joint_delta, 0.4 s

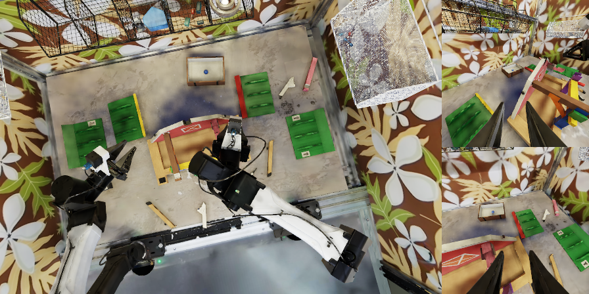R joints 47 89 72 -43 52 53, 341 -130 222, 78 -31 -54, -36 -93 2, 38. L joints 4 77 33 28 50 9, 360 194 208, 66 -74 -17, -74 -67 7, 34. Camera 248 -70 867, 8 -2 -100, -21 -98 0

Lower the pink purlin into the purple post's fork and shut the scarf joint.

R409463412648489411501
